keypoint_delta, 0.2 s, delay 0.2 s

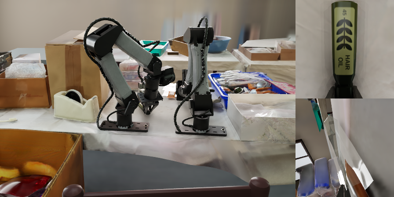R 161 479 1353, -17 34 93, -7 93 -35, 1. L -1 498 1137, -13 94 31, 92 0 38, 23. Camera 517, 0 36 93, 100 0 0

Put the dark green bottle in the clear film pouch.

R500500500500504498500496502 L500473500496500498505500502
